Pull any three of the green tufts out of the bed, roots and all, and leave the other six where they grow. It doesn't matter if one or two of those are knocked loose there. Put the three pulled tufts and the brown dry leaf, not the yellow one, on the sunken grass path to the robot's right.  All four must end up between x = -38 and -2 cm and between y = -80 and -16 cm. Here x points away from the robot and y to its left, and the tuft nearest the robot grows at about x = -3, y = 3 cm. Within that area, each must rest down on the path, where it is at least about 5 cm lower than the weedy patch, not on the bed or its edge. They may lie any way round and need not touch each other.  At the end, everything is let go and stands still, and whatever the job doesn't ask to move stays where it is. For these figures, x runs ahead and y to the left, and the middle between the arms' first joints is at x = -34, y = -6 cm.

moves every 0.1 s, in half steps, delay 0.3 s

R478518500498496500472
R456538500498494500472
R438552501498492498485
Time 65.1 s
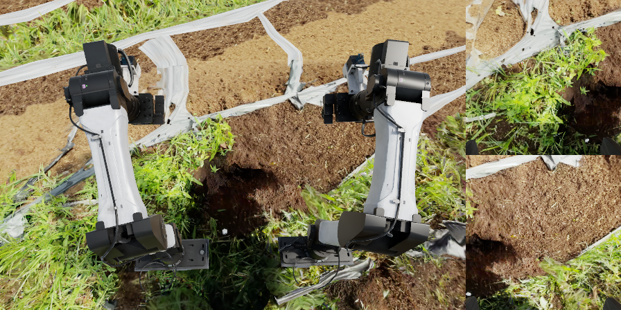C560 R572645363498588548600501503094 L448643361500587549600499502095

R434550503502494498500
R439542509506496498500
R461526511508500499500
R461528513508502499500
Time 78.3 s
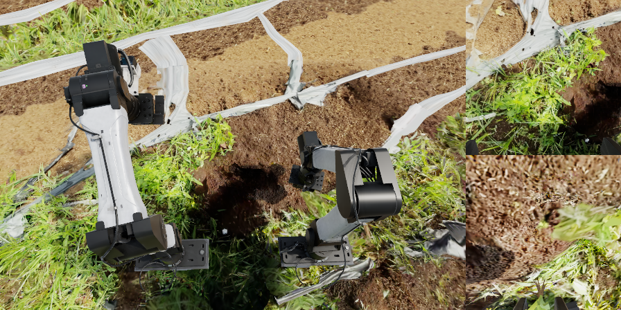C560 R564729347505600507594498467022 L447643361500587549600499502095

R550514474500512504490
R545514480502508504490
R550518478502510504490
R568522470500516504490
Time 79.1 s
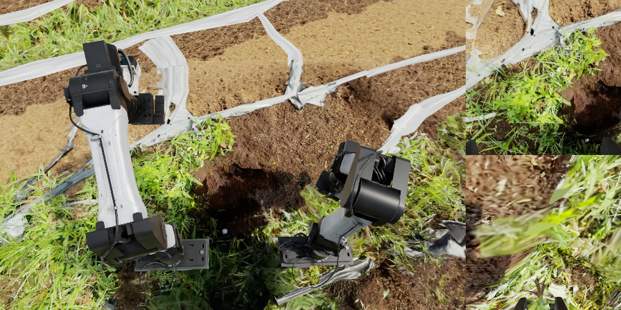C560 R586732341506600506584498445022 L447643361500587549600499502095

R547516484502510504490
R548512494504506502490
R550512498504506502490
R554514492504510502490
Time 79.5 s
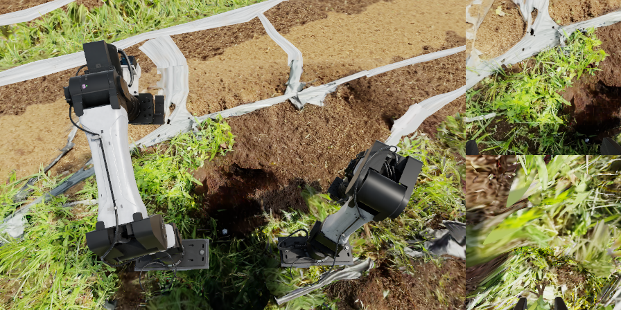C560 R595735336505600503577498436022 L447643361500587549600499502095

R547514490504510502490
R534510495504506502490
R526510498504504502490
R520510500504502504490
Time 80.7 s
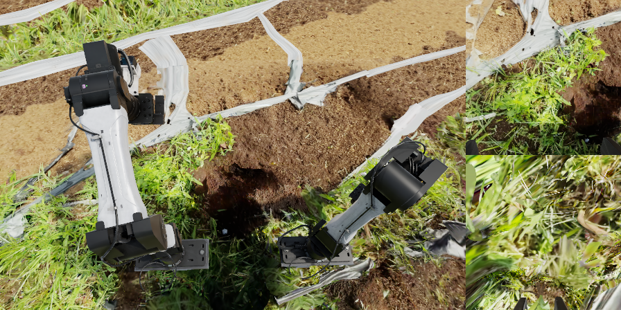C560 R613738331506600502566498425022 L447643361500587549600499502095

R492506501
R492506501
R492506501
R492504503
R494504502
R496502502
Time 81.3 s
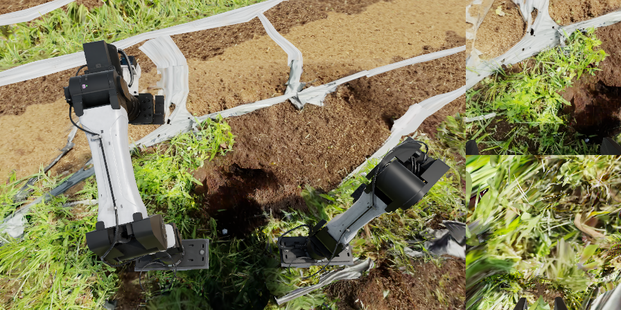C560 R614738332506600502566498424022 L447643361500587549600499502095

hold
hold
hold
hold
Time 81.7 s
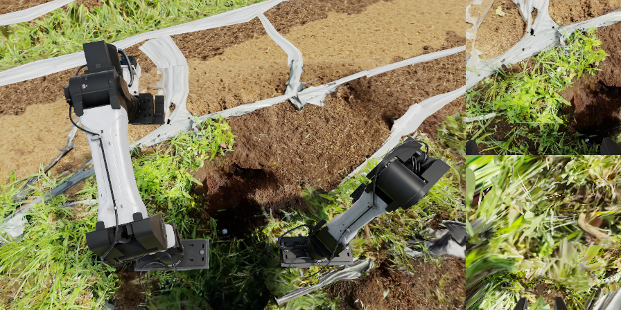C560 R613739332504600503566499425022 L447643361500587549600499502095

R500524496
R502548494
R503574492
R505584492
R512576499
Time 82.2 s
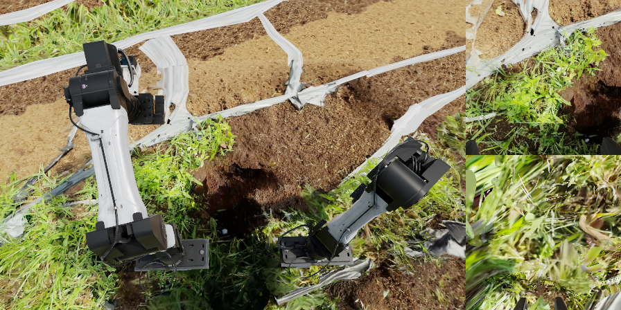C560 R613740332504600503566500425022 L447643361500587549600499502095

R516568505505500494490
R519558507507500491490
R519552507505500492490
R517542507505500494490
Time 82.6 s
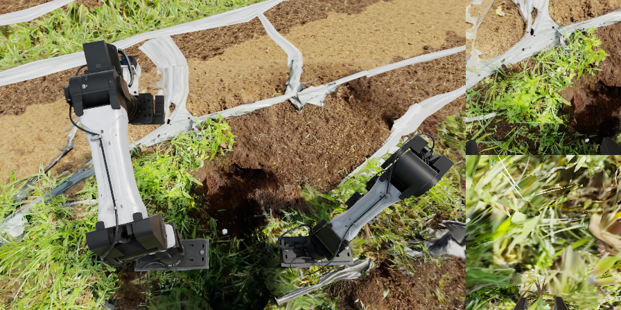C560 R612754329501600501566500425022 L447643361500587549600499502095

R517532507504498494490
R519526509504498494490
R517520509504500494490
R512520505
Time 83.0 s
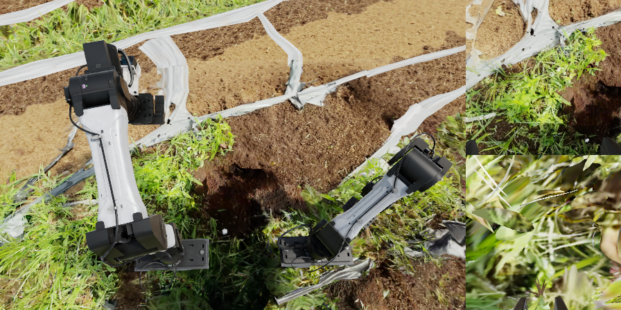C560 R613763329502600502566500425022 L447643361500587549600499502095

R508518501
R508518501
R508518501
R506514502
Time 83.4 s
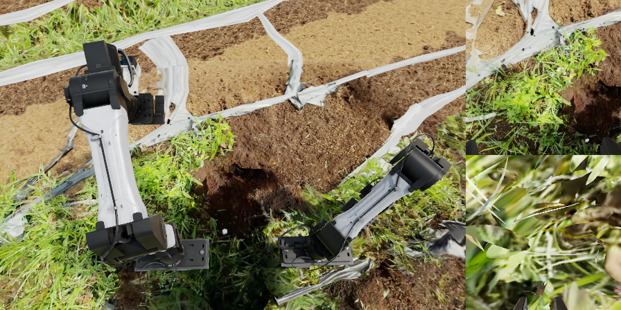C560 R614766330504600503566500425022 L447643361500587549600499502095

R504508502
R504502502
R504502502
R502502500
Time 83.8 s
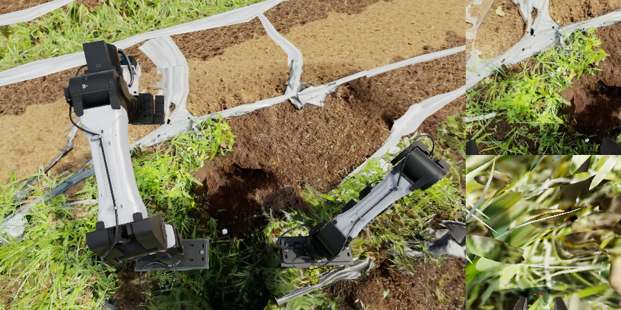C560 R615769330504600503566500425022 L447643361500587549600499502095

hold
hold
hold
R500500498500500500527
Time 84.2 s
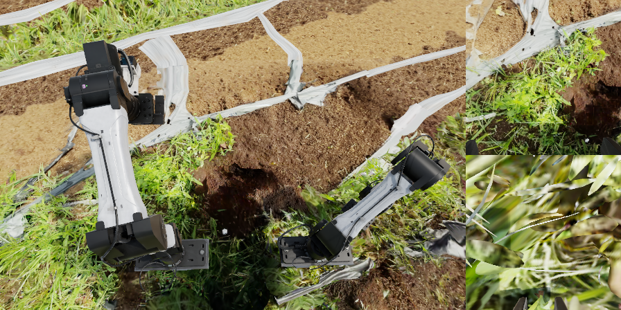C560 R615769330505600504566500425022 L447643361500587549600499502095

R500500498500500500527
R500500500500500500523
hold
hold
hold
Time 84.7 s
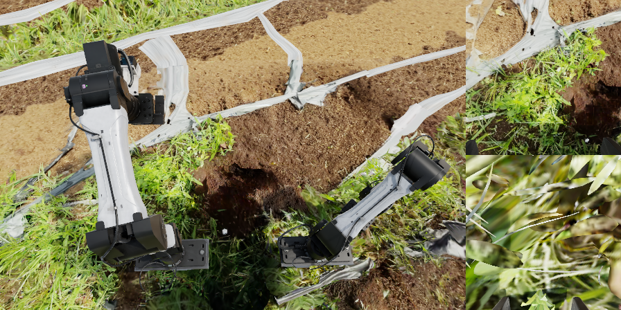C560 R615769330505600504566500425048 L447643361500587549600499502095

R498470500
R496440502
R487398509
R479368516
R446370524500490500500
R414386523498484504500
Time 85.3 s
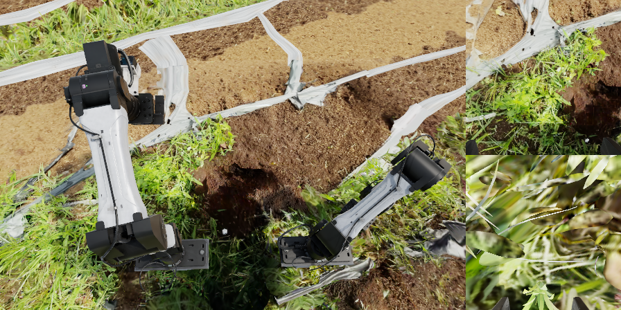C560 R615765330505600504566500425048 L447643361500587549600499502095

R391426517495480508500
R393452511493482509500
R402468510495484506500
R434478503496492504500
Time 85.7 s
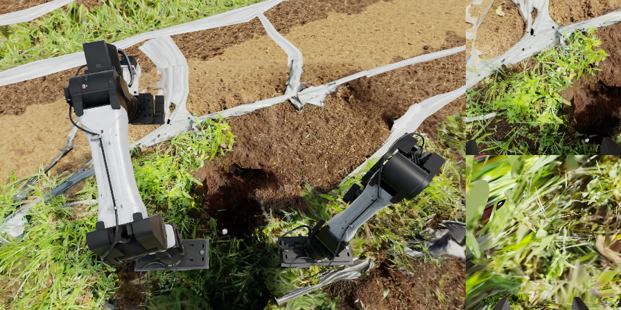C560 R610745337509599509573500431048 L447643361500587549600499502095

R441476511500494500500
R437474519502492500500
R422472526502488498500
R443476517502492498500
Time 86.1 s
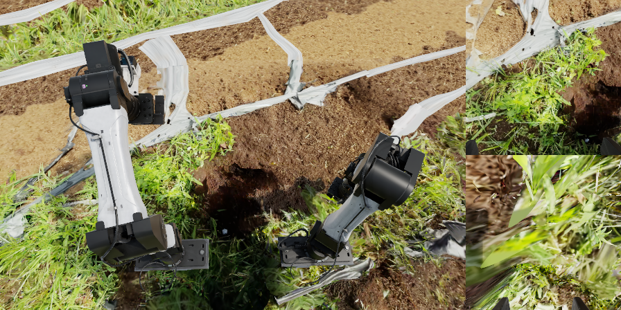C560 R596740340505600508581501441048 L447643361500587549600499502095

R445478514502494498500
R443476513500494496500
R428472522502488496500
R447476516502494496500
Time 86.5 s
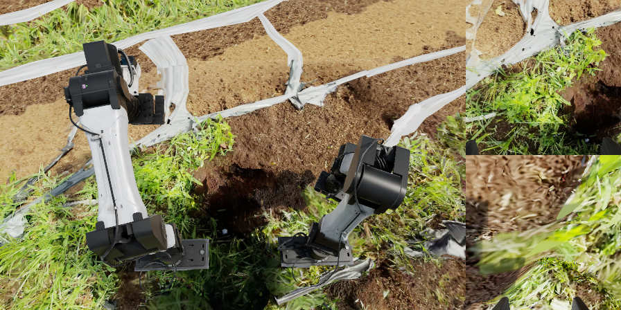C560 R585737345504599511586502450048 L447643361500587549600499502095

R454474522504496496500
R450472530505494494500
R435466541507488493500
R453470536508494495500
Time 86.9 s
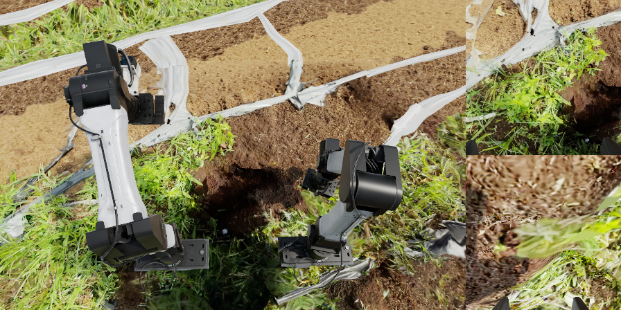C560 R574735347503599510591502459048 L447643361500587549600499502095

R455470534508496495518
R448472532507494493518
R431470536507488493509
R450476530505492494500
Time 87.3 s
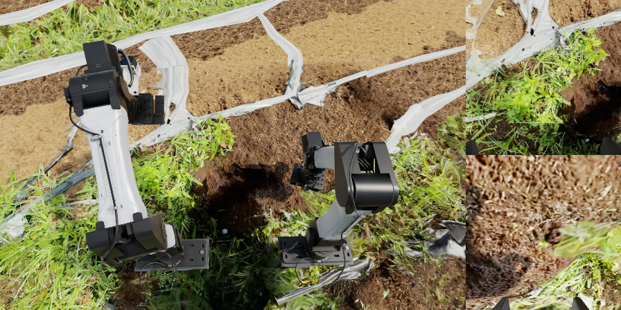C560 R564732352502599512594502467052 L447643361500587549600499502095

R454480526504494496500
R450482524504492494500
R432478532506486496500
R448480528506490496500
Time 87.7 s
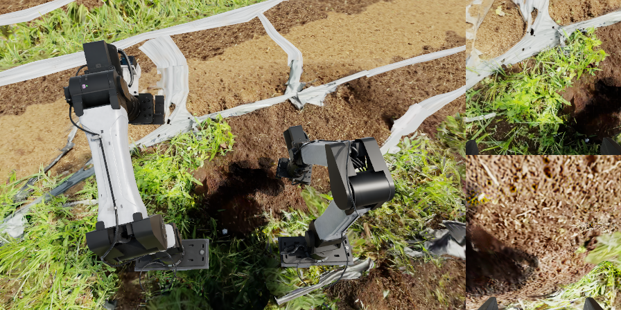C560 R553729357502599516597502476065 L447643361500587549600499502095

R450480528506492496500
R446482526506490496500
R428480532506484496500
R446482526506488498500
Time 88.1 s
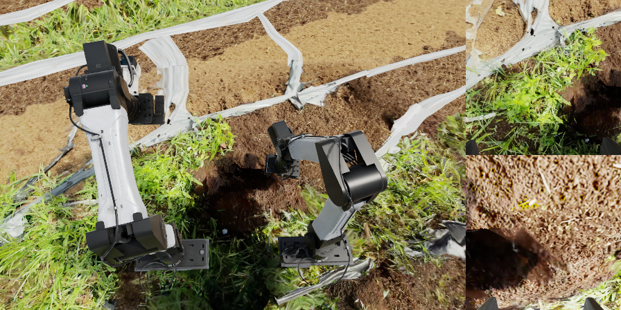C560 R543727361501599517599502485065 L447643361500587549600499502095

R448482528506490496500
R444482527506488496500
R428482534508484495500
R444484527506488498500
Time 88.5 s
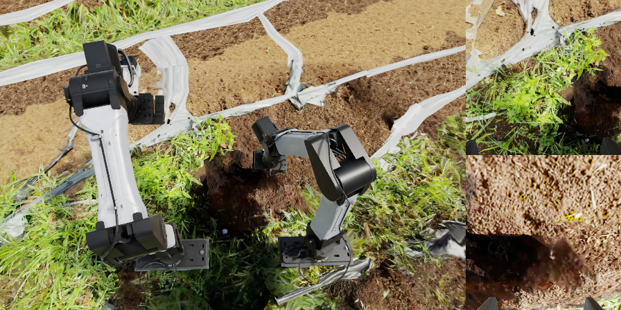C560 R533725365499598519600502495065 L447643361500587549600499502095

R446484526506488498500
R444484527506486496500
R426482532508482495500
R442484523508484495500
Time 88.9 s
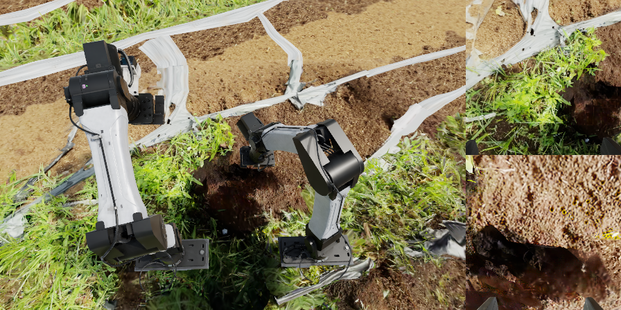C560 R522724369497598520600502504065 L447643361500587549600499502095

R446484522506484496500
R454484524506486496500
R448484528506484496500
R450484522508484495500
